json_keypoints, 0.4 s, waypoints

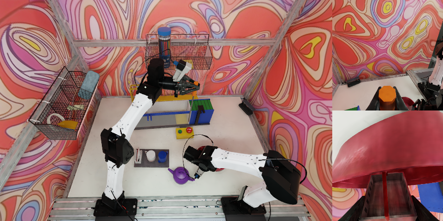R 220 -183 85, 50 -42 -76, 67 74 4, 60. L 375 -69 452, -18 -98 0, -98 18 0, 17. Camera -118 65 891, 64 -1 -77, -1 -100 0
{"right": {"points": [159.2, -132.2, 175.5, 192.8, -212.0, 83.4, 246.4, -153.2, 86.4]}, "left": {"points": [396.3, 48.5, 452.6, 356.2, -66.1, 452.2, 393.0, -72.9, 452.2]}}

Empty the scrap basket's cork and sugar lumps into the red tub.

{"right": {"points": [159.8, -132.0, 173.3, 200.9, -215.1, 88.1, 251.4, -158.4, 91.1]}, "left": {"points": [396.3, 48.6, 452.6, 364.7, -67.6, 452.3, 384.4, -71.3, 452.3]}}
